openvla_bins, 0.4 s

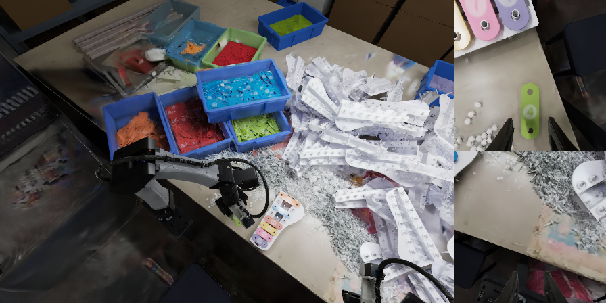R 329 385 559, 10 13 99, 96 24 -13, 29. L 31 230 778, 19 75 63, -84 46 -30, 38. Camera 823, 0 -50 -87

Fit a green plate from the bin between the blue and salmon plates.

128 128 128 128 128 128 77 125 130 139 126 128 129 105
